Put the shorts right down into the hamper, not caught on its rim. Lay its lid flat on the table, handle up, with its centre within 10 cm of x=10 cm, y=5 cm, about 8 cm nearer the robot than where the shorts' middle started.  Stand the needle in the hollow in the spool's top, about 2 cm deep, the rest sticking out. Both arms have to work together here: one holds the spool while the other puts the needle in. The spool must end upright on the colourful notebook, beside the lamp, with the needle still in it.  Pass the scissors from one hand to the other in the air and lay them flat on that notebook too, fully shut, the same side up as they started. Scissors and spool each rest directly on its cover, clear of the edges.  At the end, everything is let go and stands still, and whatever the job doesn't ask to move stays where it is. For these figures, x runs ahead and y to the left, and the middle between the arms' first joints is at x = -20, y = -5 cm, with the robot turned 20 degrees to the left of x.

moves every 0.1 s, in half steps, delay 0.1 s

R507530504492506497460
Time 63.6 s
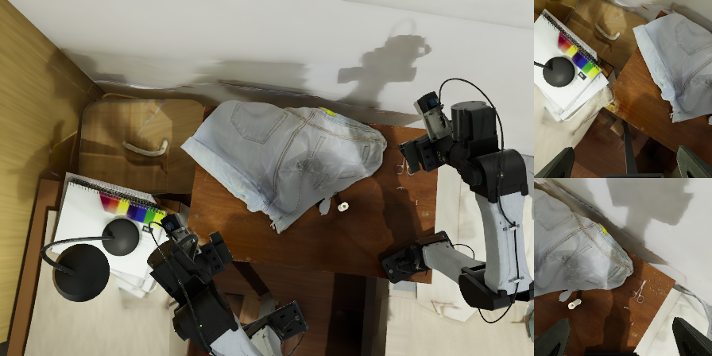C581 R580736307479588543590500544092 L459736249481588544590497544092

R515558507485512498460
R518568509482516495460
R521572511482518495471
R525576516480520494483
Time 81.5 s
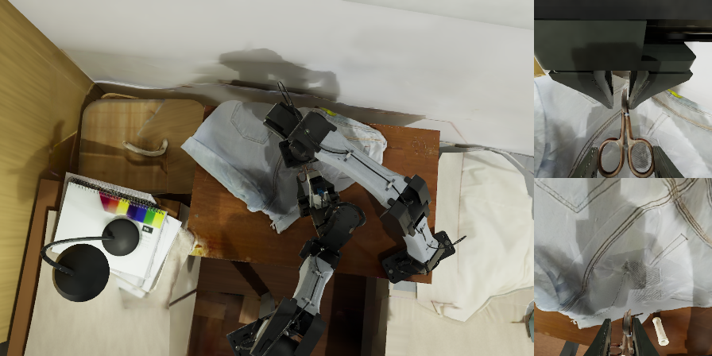C581 R518781306499600501595501531020 L523782294472535589595499531049

R540464500502502501500 L469506490500494500500
R563488502503504502500 L442510482498488499500
R576500496 L431512478498484499500
R585498500503504502500 L423504475499482497500
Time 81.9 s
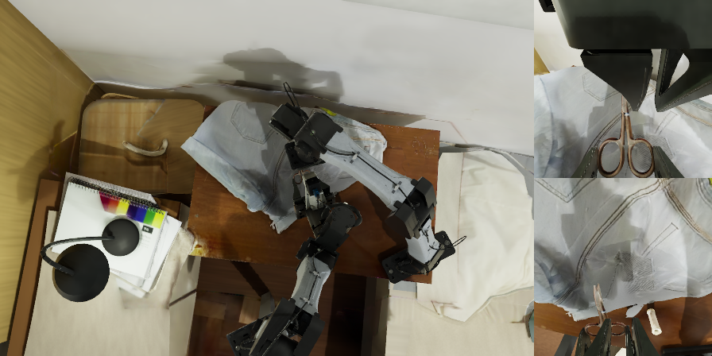C581 R524779304501600499595499530020 L519784293468536588594500534049

R588500499505504503500 L418502472500480496500
R593506495 L411506469500480496500
R596510495503502502500 L411510469499480497500
R596512495 L413512469498480496500
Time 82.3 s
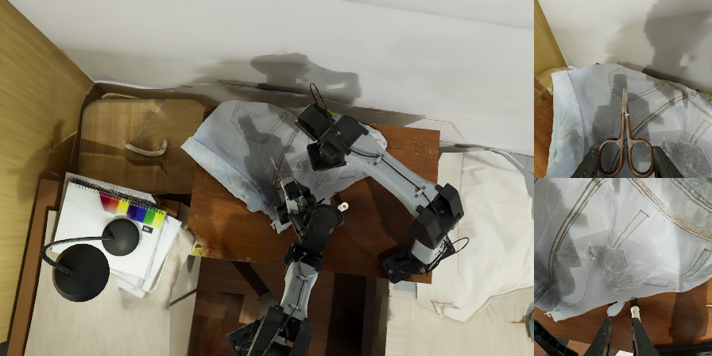C581 R537782303500600500597500526020 L505785290459537583590500544049

R594512494502500501500 L417508471499482494500
R592514492502500501500 L417506471500482496500
R594516491503500502500 L418510469499482494500
R592516490 L419512470498482496500
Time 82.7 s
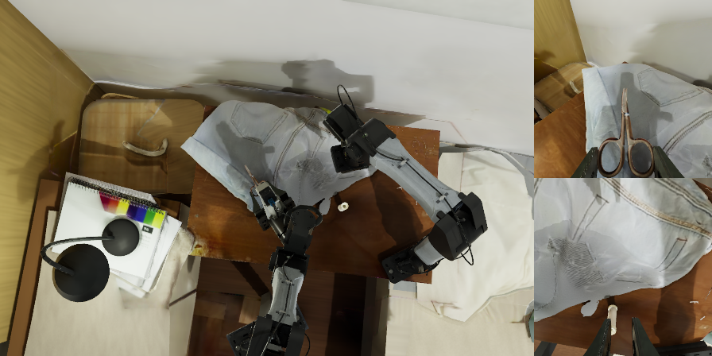C581 R552785302500600499598500522020 L491786286449538577583499555049

R592516490503498499500 L421510471498484496500
R592518490503498499500 L419512470498484496500
R592520490503498499500 L421512471499484497500
R593520488503498499500 L423510472499484497500
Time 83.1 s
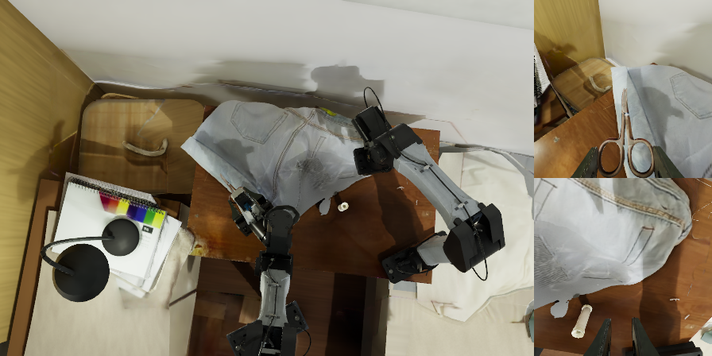C581 R566788301500600499598500519020 L476787281441540570576498565049

R590520489504498500500 L424512471497486498500
R591522487 L424512471497486498500
R590526486503496499500 L423512472497486498500
R587532487501496498500 L423514472497486498500
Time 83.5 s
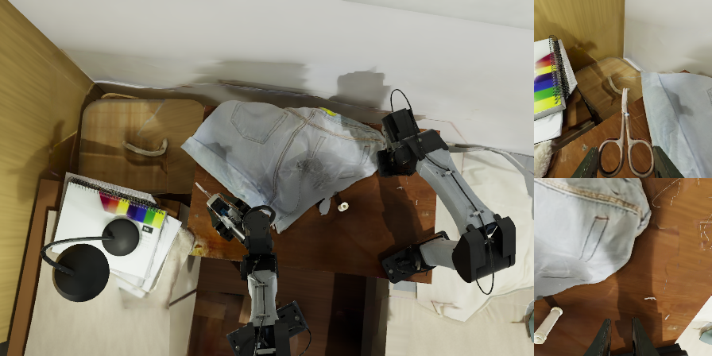C581 R580792300500600500599500515020 L462788277433541562567497574049

R583534484 L425516473497486498500
R565552487501494498500 L426520474495488497500
R546566487503492499500 L424520478495488497500
R534576484498492499500 L424516482495488497500
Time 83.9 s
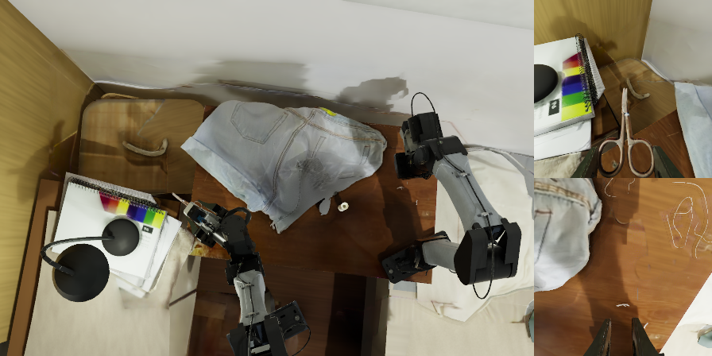C581 R592798300499600502599500513020 L448790271427543553558497582049

R525556480495494497500 L423510487497486498500
R516534479494496498500 L421502490500486500500
R511514486 L425500490500488500500
R509510489 L446500496500492500500
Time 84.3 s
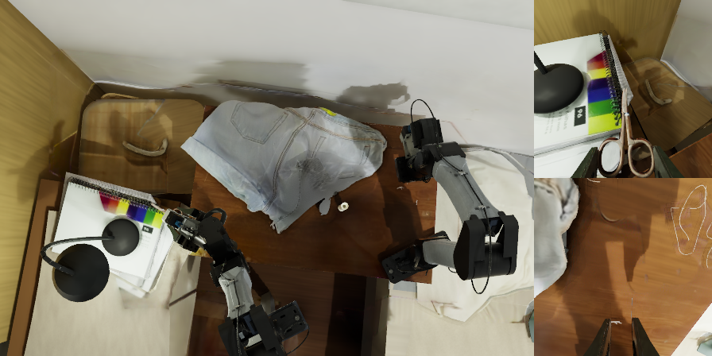C581 R594805299500600502599500514020 L434793267422545544548499588049

R509510489 L455500500500494500500
R509510489 L460500500500496500500
R508508491 L459500498500494500500
R506504494 L465500499
